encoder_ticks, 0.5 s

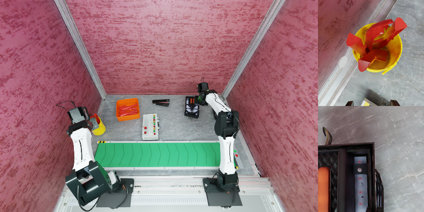R joints 6 136 121 -49 10 16, 571 -277 97, 46 -13 -88, -22 -97 3, 3. L joints 30 72 62 -42 -1 -1, 293 480 204, 52 33 -79, 52 -85 -1, 35. Camera -120 67 892, 64 -1 -77, -1 -100 1
2115,3593,3430,1495,2156,2229,3,2394,2868,2752,1575,2036,2042,35

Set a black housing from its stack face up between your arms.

2117,3534,3445,1417,2161,2232,0,2394,2868,2752,1576,2036,2042,34
